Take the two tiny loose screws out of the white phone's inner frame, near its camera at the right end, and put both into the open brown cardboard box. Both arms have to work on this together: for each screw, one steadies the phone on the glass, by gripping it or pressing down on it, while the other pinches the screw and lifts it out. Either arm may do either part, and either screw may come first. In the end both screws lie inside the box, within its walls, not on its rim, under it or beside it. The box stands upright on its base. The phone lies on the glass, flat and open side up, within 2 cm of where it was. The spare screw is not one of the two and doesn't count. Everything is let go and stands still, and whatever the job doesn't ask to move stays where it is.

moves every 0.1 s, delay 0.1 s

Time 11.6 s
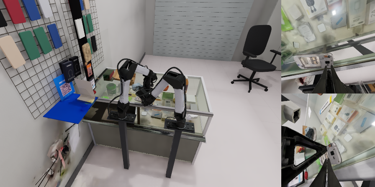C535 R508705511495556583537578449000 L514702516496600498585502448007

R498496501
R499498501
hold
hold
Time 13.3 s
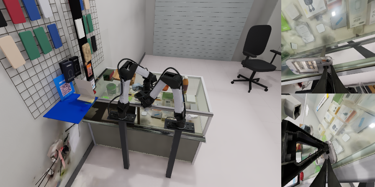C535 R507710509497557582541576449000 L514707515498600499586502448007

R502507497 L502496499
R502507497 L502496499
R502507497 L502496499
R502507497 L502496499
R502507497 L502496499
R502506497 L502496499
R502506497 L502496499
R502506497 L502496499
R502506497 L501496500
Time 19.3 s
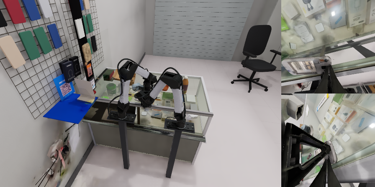C535 R507710509497557582541576449000 L514708514498600499585501448001

R502506497 L507469507509500492500
R502506498 L506470506508500492500
R502506498 L504481504505500495500
R502506497 L503489503503500497500
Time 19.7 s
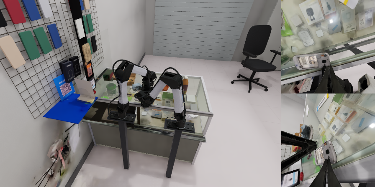C535 R507710509497557582541576449000 L516698516507599509585498448001

R502506497 L502495502
R502506498 L502496502
R502506498 L502496502
R502506498 L502496502
R502506498 L502496502
R502506498 L502496502
R502506497 L502496502
R502506498 L502496502
R502506498 L502496502
R502506498 L502496502
R502506497 L501497502
R502506497 L502497502
R502506498 L501497501
R502506498 L501498501
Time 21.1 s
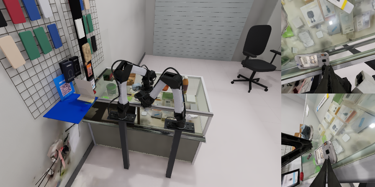C535 R507710509497557582541576449000 L516697516509599510585498448001

R502506498 L501498501
R502506497 L501498501
R502506498 L501498501
R502506498 L501498501
R502506497 L501498501
R502506497 L501498501
R502506498 L501498501
R502506498 L501499501
R502506497
R502506497
R502506498
R502506498 L496490512503498500500
R502506497 L491481524505495499500
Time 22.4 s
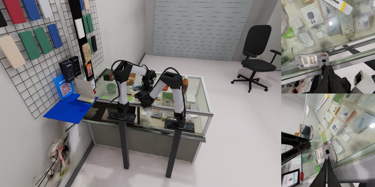C535 R507710509497557582541576449000 L517696516509599510585497448001

R502506498 L487477534508494499500
R502506498 L483480539509494499500
R502506498 L481483539509495500500
R502506498 L480488541508495501500
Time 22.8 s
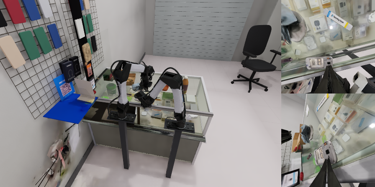C535 R507710509497557582541576449000 L514689526512598518589497454001

R502506497 L480492543509495501500
R502506497 L480497544509495502500
R502506497 L480503543507495503500
R502506498 L479507544506495503500
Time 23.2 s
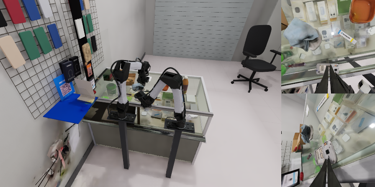C535 R507710509497557582541576449000 L509684539514595529592498461001

R502506498 L479508544507495503500
R502506497 L479507544507495503500
R502506498 L479507543506495503500
R502506498 L479507544506495502500
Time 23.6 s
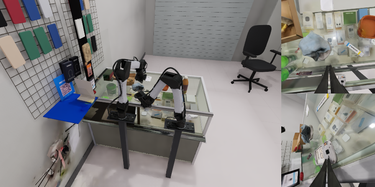C535 R507710509497557582541576449000 L504683553513592538595500468001

R502506497 L478508544506494502500
R502506497 L478509543506494502500
R502506498 L479510543506494502500
R502506498 L479510543506494502500
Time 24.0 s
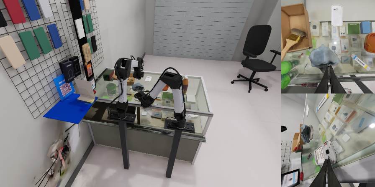C535 R507710509497557582541576449000 L498682567512587547597500475001

R502506497 L478510543505494502500
R502506498 L477510542505494502500
R502506498 L477510543505493502500
R502506498 L478510543506493502500
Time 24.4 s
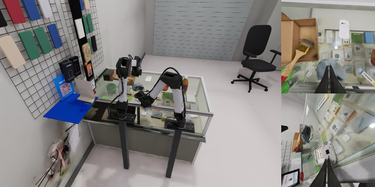C535 R507710509497557582541576449000 L493682579510583554598501481001

R502506497 L478511543506493502500
R502506498 L477512542504494502500
R502506498 L476513542502495502500
R502506497 L476512543501496502500
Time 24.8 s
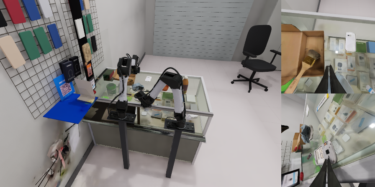C535 R507710509497557582541576449000 L487681595507578562599501489001

R502506498 L477515543500498502500
R502506498 L479519541498499503500
R502506497 L480523538497500503500
R502506498 L486523526497501502500
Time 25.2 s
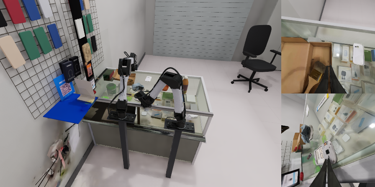C535 R507710509497557582541576449000 L481680609503576565600502493001

R502506498 L488525521497502501500
R502506497 L490526519497502501500
R502506498 L490528519497502501500
R502506498 L490530514496501502500
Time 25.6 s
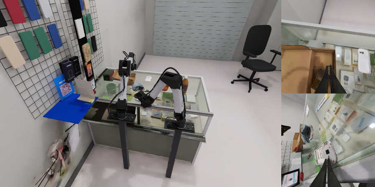C535 R507710509497557582541576449000 L478682616503575566600502493001

R502506497 L492531510496501502500
R502506498 L493529508496501501500
R502506498 L493528507496501501500
R502506497 L493528507496501501500
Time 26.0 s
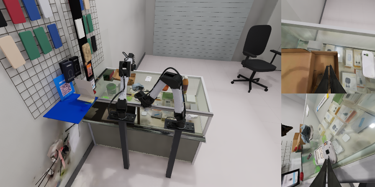C535 R507710509497557582541576449000 L477685620503576565600502493001

R502506498 L493527505496501501500
R502506498 L494528504496501501500
R502506497 L494528503496500501500
R502506498 L494527503497500502500
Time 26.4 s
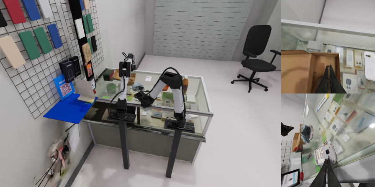C535 R507710509497557582541576449000 L476687622504576565600502492001

R502506498 L494525503497500502500
R502506497 L494524502497500502500
R502506497 L494524502497500502500
R502506498 L494524502497500502500
